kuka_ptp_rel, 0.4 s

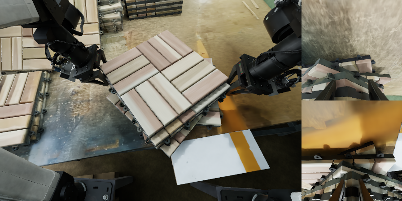R joints 1 96 71 -64 -20 96, 299 -189 97, 2 34 -94, -100 8 0, 22. L joints 2 105 82 -66 21 -94, 343 202 98, 2 -36 -93, 100 10 -1, 51. Camera 72 15 453, 46 8 -89, 5 -100 -6

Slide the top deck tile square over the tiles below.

R: PTP_REL {A1 0.42, A2 0.02, A3 0.14, A4 0.22, A5 -3.44, A6 -0.42}
R: GRIP(21.4)
L: PTP_REL {A1 -0.88, A2 0.13, A3 0.71, A4 -1.47, A5 3.51, A6 3.58}
L: GRIP(45.6)
